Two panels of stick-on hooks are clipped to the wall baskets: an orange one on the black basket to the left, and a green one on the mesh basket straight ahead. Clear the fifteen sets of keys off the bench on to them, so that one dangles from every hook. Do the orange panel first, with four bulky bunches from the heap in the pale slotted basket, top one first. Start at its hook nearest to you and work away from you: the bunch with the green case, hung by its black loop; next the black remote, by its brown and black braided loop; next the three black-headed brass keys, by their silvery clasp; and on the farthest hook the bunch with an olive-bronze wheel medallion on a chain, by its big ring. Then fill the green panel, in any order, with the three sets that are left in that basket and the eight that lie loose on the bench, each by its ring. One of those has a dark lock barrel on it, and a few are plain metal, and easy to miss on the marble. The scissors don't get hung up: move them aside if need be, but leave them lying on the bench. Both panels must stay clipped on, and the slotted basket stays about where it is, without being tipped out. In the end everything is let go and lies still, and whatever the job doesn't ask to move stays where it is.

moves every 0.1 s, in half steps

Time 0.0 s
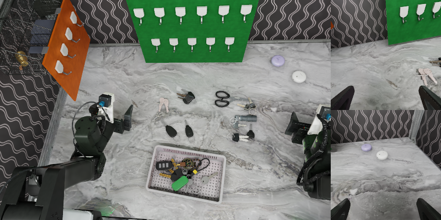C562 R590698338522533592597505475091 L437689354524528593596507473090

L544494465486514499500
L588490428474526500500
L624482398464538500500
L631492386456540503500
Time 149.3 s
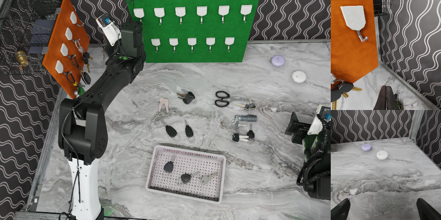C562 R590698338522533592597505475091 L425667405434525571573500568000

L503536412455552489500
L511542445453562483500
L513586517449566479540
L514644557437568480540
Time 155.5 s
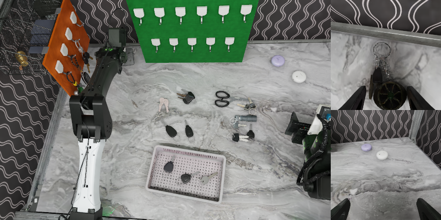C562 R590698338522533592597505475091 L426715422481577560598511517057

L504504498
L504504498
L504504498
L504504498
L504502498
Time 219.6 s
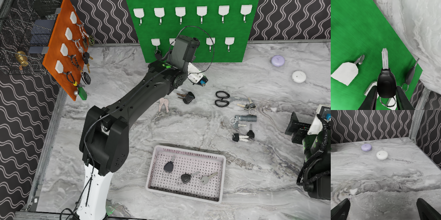C562 R590698338522533592597505475091 L489684394498561579435559452025

L501486512506500496500
L501492514
L503494514
L505500510
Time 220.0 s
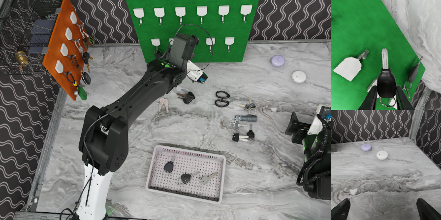C562 R590698338522533592597505475091 L489682396498559580436561453025

L504506506
L504510504
L504512504
L504512504
L504512504
L504512504
L504512504
L502512502
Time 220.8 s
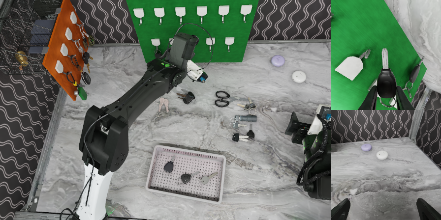C562 R590698338522533592597505475091 L489682396498559581436562454025

L502510502
L502508502
L502510502
L502510502
L502510502
L502510502
L502510502
L502510502
L502510502
L500506500
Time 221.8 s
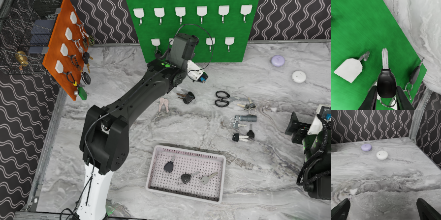C562 R590698338522533592597505475091 L489683396499559581436562454025

hold
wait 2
L500506502
L500512504
L500516506
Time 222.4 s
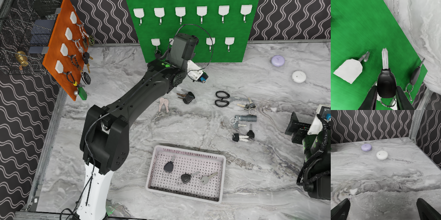C562 R590698338522533592597505475091 L489683397499559581436562454025

L500518506
L500522506
L500520506
L502520508
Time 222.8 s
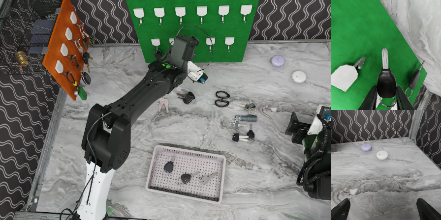C562 R590698338522533592597505475091 L489686398499559581436562454025

L500516506
L502518506
L502516506
L502518508
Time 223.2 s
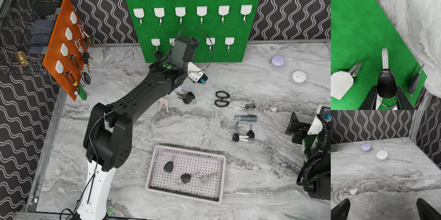C562 R590698338522533592597505475091 L490688399499559580436561454025

L502514506
L500514508
L500512508
L501510510
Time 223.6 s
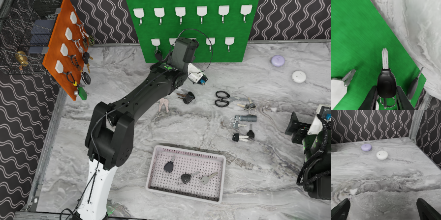C562 R590698338522533592597505475091 L489691399499560580436561453025

L502506506
L502502504
L502498502
L502498502
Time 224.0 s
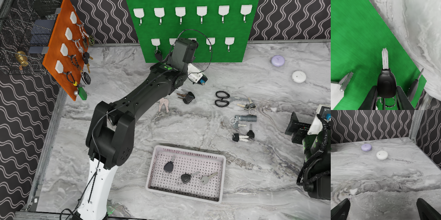C562 R590698338522533592597505475091 L489692400499560580436561453025

hold
hold
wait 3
L502498502500500500514
L502498502500500500514
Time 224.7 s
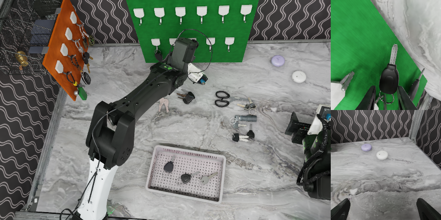C562 R590698338522533592597505475091 L490691400499559581436562454034

L500500500498500500509
L500504498
L500508496
L498510496
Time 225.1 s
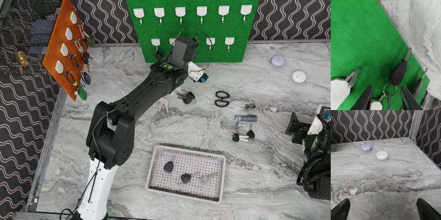C562 R590698338522533592597505475091 L490690401499558581437563455038

L498512494
L498510494
L498510494
L498510494
